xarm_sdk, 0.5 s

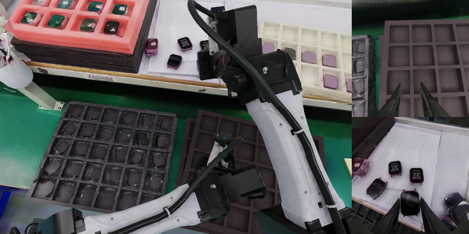R 526 -60 290, 68 24 -69, 33 -94 -1, 39. L 294 -119 112, 56 -8 -83, -13 -99 1, 33. Camera 170 -23 699, 40 6 -92, 14 -99 0
right.set_servo_cartesian([525.8, -60.0, 289.6, -179.6, -46.5, 18.8])
right.set_gripper_position(357)
left.set_servo_cartesian([294.0, -118.6, 112.0, 179.1, -34.3, -6.9])
left.set_gripper_position(308)

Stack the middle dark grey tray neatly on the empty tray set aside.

right.set_servo_cartesian([526.2, -60.4, 275.4, -180.4, -44.8, 18.7])
right.set_gripper_position(0)
left.set_servo_cartesian([294.2, -120.4, 99.2, 180.4, -35.0, -6.7])
left.set_gripper_position(299)
